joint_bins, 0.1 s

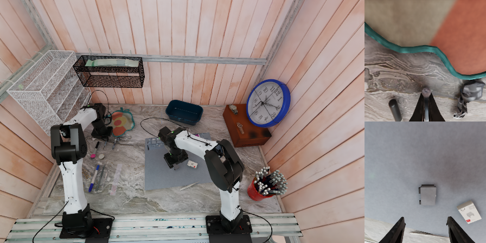R joints 41 112 82 -61 0 11, 273 -72 57, -1 -1 -100, 50 -87 1, 58. L joints 5 135 110 -65 0 6, 448 343 16, -2 0 -100, -2 -100 0, 6. Camera -105 -59 853, 64 -5 -77, -3 -100 4

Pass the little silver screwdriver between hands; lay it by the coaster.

128 128 128 128 128 128 161 128 128 128 128 128 128 0
